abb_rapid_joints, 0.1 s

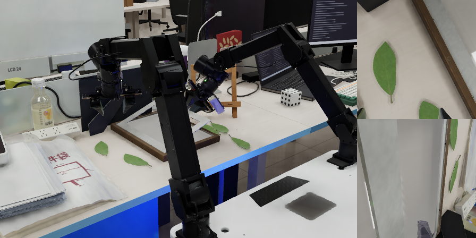R joints 19 128 103 -40 -47 -153, 449 -33 78, 3 78 -63, -1 63 78, 22. L joints -5 111 102 -54 10 19, 470 235 142, 39 -21 -89, -44 -90 2, 60. Camera -610 830 627, 73 -57 -39, -62 -79 0
T_ROB_R: MoveAbsJ [18.6,127.5,102.6,-40.2,-46.8,-152.9], vmax, fine, tool0;
T_ROB_R: g_MoveTo 21.5;
T_ROB_L: MoveAbsJ [-5.4,110.7,102.1,-54.1,10.3,19.0], vmax, fine, tool0;
T_ROB_L: g_MoveTo 59.6;

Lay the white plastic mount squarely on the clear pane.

T_ROB_R: MoveAbsJ [19.5,128.3,105.1,-45.2,-40.9,-154.6], vmax, fine, tool0;
T_ROB_R: g_MoveTo 24.1;
T_ROB_L: MoveAbsJ [-4.5,119.3,110.3,-59.2,8.0,19.3], vmax, fine, tool0;
T_ROB_L: g_MoveTo 58.5;
